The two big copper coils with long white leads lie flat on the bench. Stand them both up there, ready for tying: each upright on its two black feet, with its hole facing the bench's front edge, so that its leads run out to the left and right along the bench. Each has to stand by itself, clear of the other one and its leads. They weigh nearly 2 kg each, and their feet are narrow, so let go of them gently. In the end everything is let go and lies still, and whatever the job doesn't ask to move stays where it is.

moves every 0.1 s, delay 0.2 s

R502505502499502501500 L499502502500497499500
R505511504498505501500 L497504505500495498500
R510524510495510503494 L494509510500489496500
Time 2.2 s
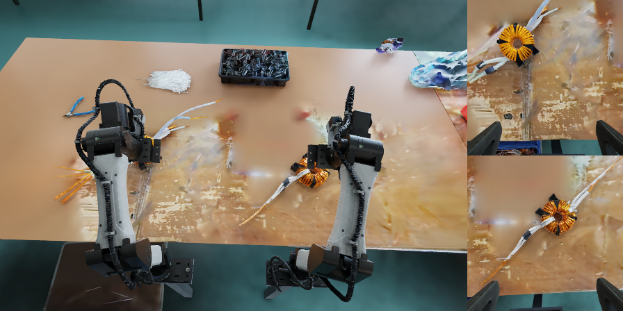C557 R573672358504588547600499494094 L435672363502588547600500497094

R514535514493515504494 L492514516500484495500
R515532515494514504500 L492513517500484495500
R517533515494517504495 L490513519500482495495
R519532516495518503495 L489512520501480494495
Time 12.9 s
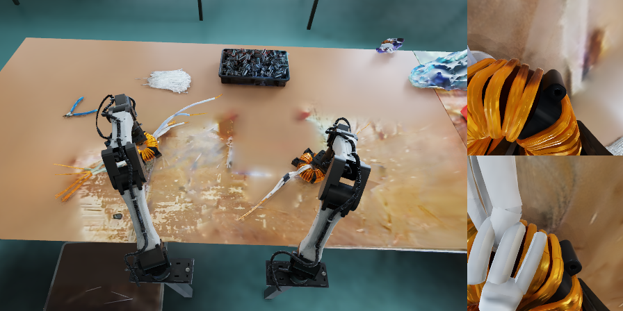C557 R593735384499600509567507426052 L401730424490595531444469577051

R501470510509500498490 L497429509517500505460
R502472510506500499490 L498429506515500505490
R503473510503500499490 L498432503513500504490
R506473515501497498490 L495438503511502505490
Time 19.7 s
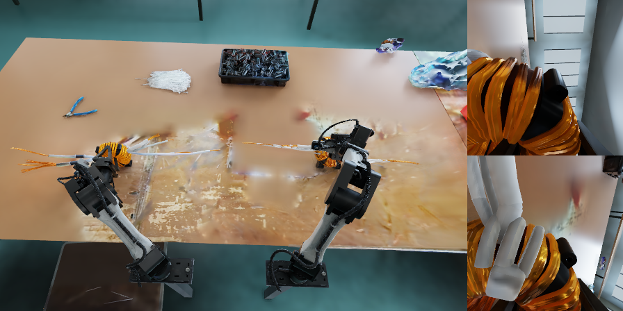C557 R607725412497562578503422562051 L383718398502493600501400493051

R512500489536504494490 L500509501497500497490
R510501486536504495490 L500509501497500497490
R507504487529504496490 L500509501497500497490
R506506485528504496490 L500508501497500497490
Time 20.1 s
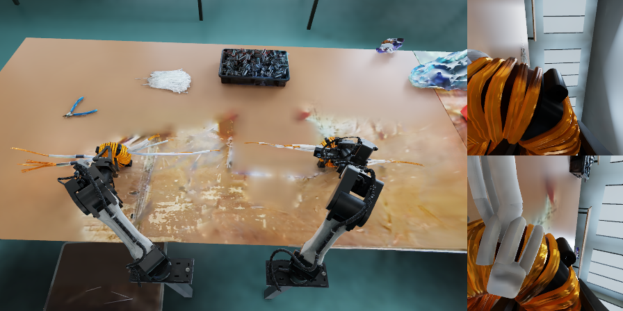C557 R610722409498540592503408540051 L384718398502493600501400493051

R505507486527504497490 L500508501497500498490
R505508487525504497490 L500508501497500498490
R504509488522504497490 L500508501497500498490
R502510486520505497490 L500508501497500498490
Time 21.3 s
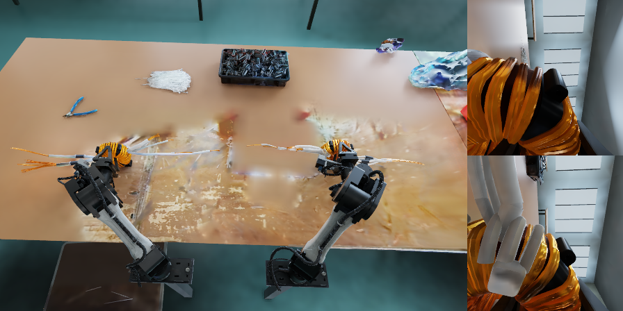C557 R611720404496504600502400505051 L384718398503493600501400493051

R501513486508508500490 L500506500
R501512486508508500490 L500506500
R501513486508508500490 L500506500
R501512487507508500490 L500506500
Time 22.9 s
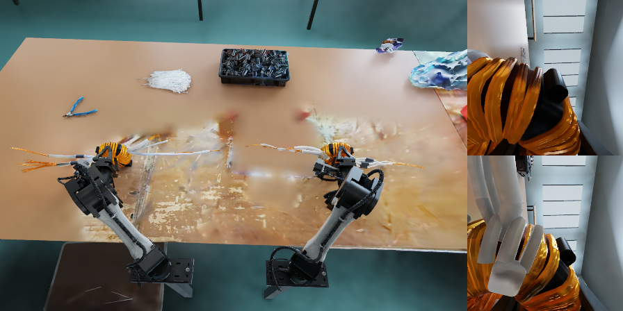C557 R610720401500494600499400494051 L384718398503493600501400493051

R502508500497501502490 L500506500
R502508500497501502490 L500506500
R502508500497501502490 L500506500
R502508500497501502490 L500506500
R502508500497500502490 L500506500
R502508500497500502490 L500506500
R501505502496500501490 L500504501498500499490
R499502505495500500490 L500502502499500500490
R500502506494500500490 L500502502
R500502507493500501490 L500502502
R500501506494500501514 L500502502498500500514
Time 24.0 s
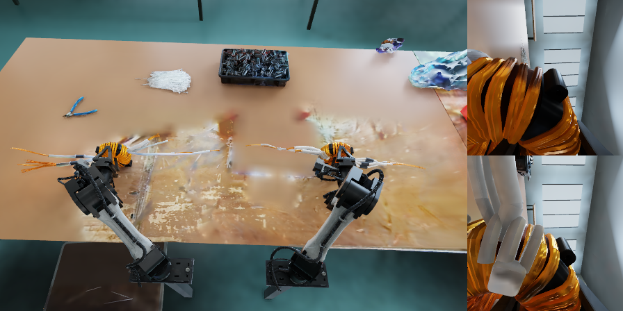C557 R610720401501494600499400494051 L384718398503493600501400493051

R500501505495499501505 L500502502498500500506
R500500504496499501500 L500502502
R497497504497497498500 L499499502500499503500
R497499504497497498500 L499499502500499504500
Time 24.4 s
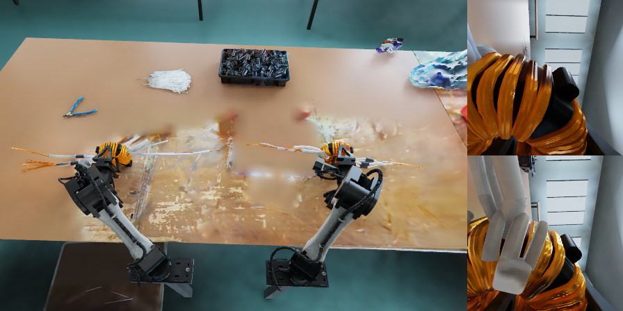C557 R611721401504497600502400497056 L384719398503494600497400494058

R496499504497497497500 L499499502500499504500
R496499503498497497500 L498499502500499504500
R496499503499497497513 L499499502500499504512
R496499503500497497513 L499499502500499504512
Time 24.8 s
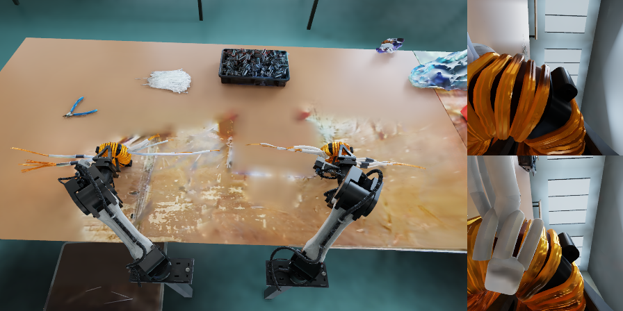C557 R611721402504500600503400499056 L384718398504494600497400494058

R495497502501497497508 L498498502500498505507
R497496501502498497500 L499496502501499506500
R498495501502499497500 L499495501502499506500
R499495501502499498500 L499495502502499506500
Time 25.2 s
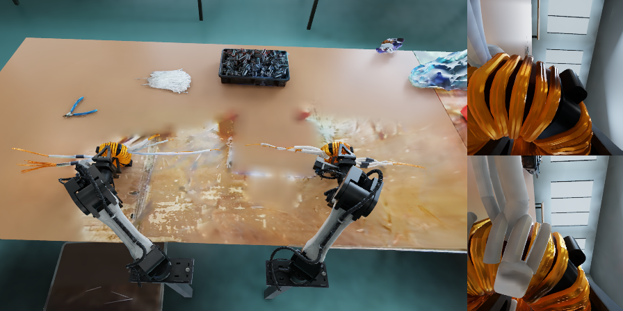C557 R611722402502501600502400501068 L384720398503496600495400496068

R499495501 L499495502502499506500
R500495501 L500495502502499506500
R499496498 L499495499502499506500
R499496495 L499495496501499506500
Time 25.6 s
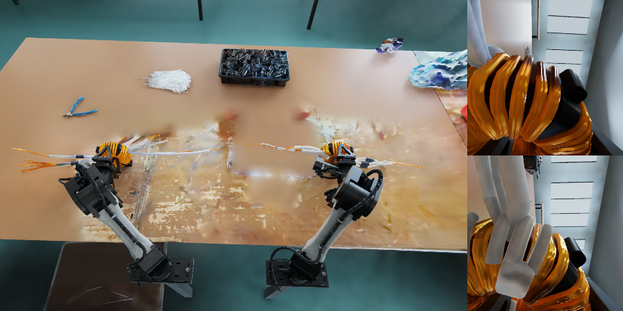C557 R610721402502501600501400501069 L384720398503496600495400496068

R499496490 L499495491502499506500
R498497485 L499496486502499506500
R498497477 L498495478502499506500
R497497471 L499495473501499505500
R495493467 L499494467501500505500
R491493465 L497493464501500505500
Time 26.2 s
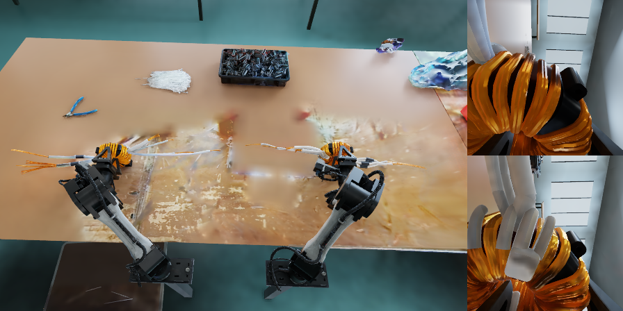C557 R612722398503501600501400501069 L384720395503495600495400495070

R489489465501497499500 L496490463500500506500
R488483465500496498500 L495486465500499506500
R487475468498496498500 L494477468498498507500
R487474470495496499500 L492466471497498509500
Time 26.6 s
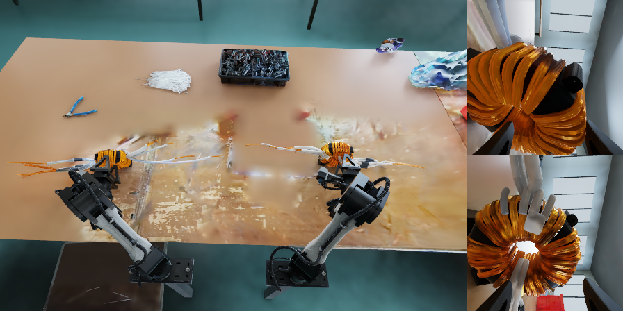C557 R613721388505503600501400502069 L385721385505499600492400499070

R486477475490496502500 L492453477496498512500
R486483478486496505500 L491439482498499517500
R486500484487496507500 L489420494509501527500
R488515490489496509500 L486417501516502532500
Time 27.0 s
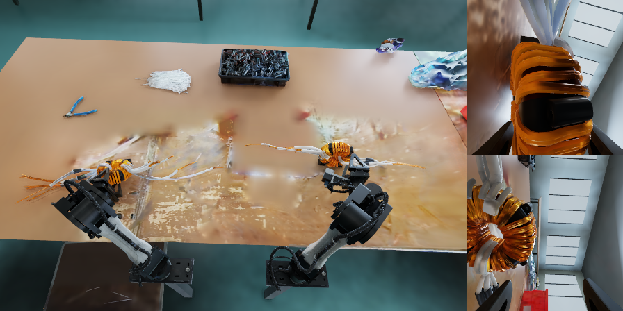C557 R613705381506503600493400503069 L387729375506521598471407521071

R491525495491496509500 L484428505518502531500
R492511495490497508500 L484423504515503529500
R493505496493497505500 L482419506517503531500
R494499496496498503500 L480416507520503532500
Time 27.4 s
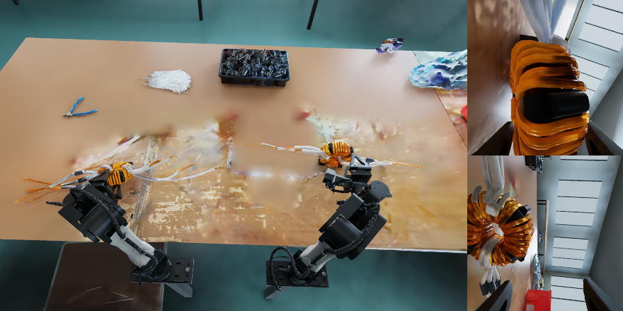C557 R611707378504512599498401512069 L389727373506526596471408527070

R495499498498498502500 L480417509522503533500
R496503498498498503500 L479420510522503533500
R496501498 L478419510523503533500
R497498498 L478419511523503533500
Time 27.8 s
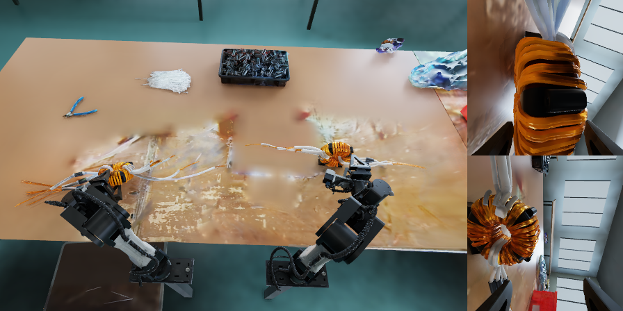C557 R611708378504517599500401517069 L389726372507529595470409530070

R497496499 L479421511523502532500
R497496499 L481427510521502531500
R497488498498499500500 L484429507515501528500
R499490499 L489449505511500522500
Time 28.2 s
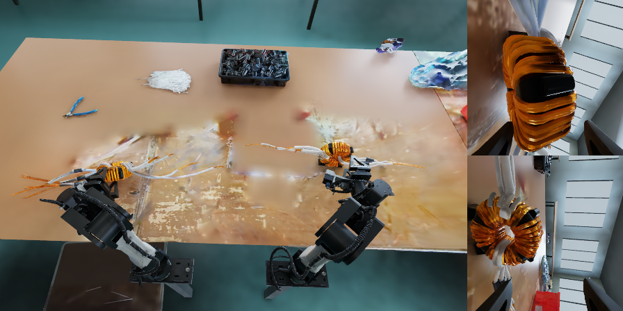C557 R610707377502517599500401517069 L386712374507519598485403520070

R500492499 L494481502504498512500
L498526498495496498500
R499509499497500503500 L497547497490494490500
R500507499 L496548497490493489500
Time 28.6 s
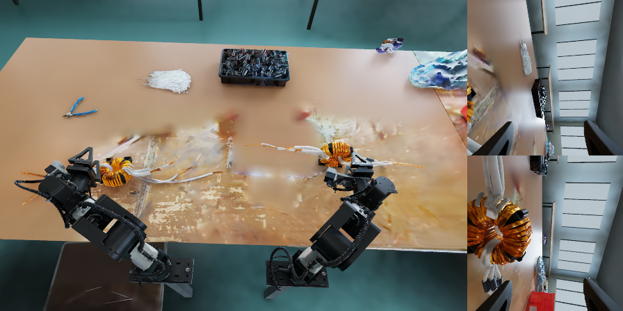C557 R610703377502517599499401517069 L385691375508507599510401506070

R500506499 L496548497490493489500
R500504500 L496547497490493489500
R500503500 L496538498492493491500
R500503500 L495522499495494495500
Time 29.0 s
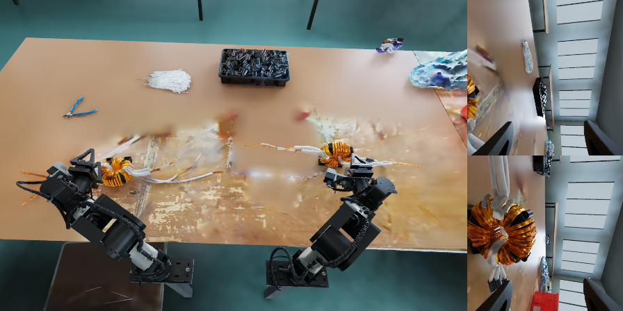C557 R610704377502518598500402518069 L385698375508510599505401510070

R500502500 L496508500498496498500
R500503500 L498502501
R500502500
R500502500
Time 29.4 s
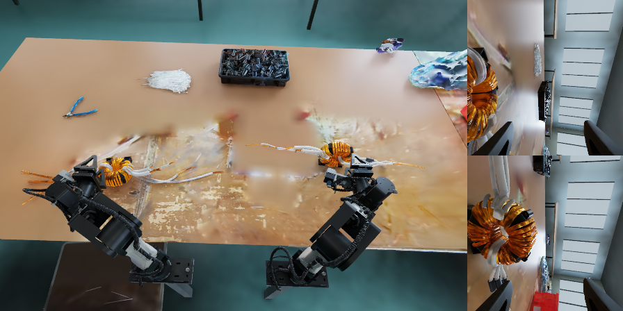C557 R610704377502519598500402519069 L384703374503514599500401514070

R500502500
R500502500
R500502500
R500502500
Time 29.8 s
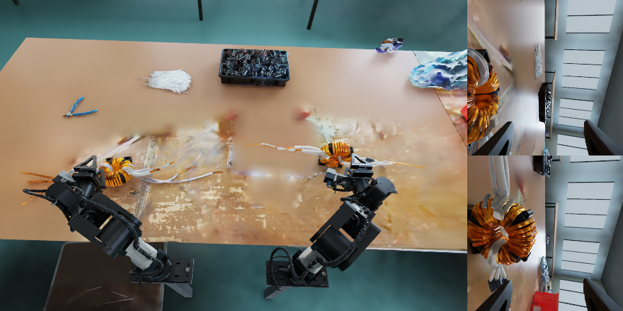C557 R610704377502519598500402519069 L383704374503515599500401515070

L500498500
L500498500
L501498500
L501498501
